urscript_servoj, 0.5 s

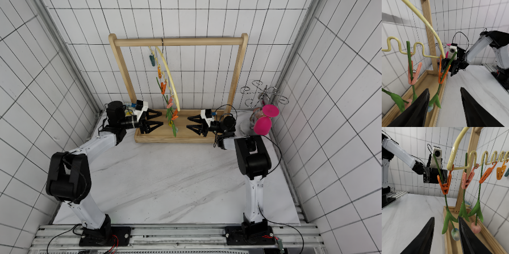R joints 12 124 72 77 -72 16, 437 -51 233, 9 99 13, 98 -11 15, 40. L joints -9 101 72 19 69 13, 414 83 287, 20 -98 -4, -98 -20 -4, 55. Camera -134 -53 879, 64 0 -76, -1 -100 0
servoj([0.2032, 2.1620, 1.2632, 1.3518, -1.2532, 0.2836]) # right
rq_move(146) # right
servoj([-0.1536, 1.7624, 1.2487, 0.3308, 1.1977, 0.2190]) # left
rq_move(103) # left

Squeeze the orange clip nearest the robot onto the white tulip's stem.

servoj([0.0819, 2.0485, 1.0923, 1.3494, -1.2057, 0.1970]) # right
servoj([-0.1383, 1.7341, 1.2516, 0.3972, 1.1959, 0.2157]) # left
rq_move(101) # left
